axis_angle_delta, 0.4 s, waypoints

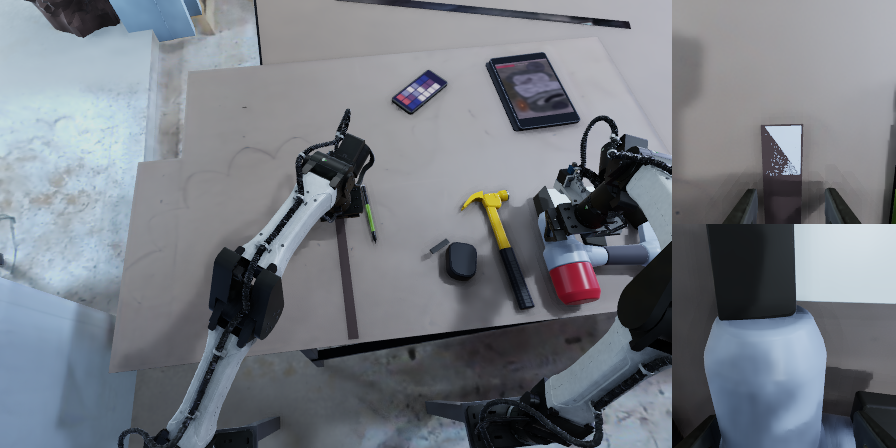R 338 -477 63, -2 -4 -100, 0 -100 4, 76. L 464 -6 21, 19 -8 -98, 0 -100 8, 38. Camera 80 26 791, 42 -2 -91, -10 -100 -2

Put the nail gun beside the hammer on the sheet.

right position: 0.2 0.8 -1.5; rotation: 0.99 -0.11 0.02 3.1; gripper: 7.7
left position: 0.3 -0.3 0.2; rotation: -0.65 -0.74 0.19 1.3; gripper: 3.9
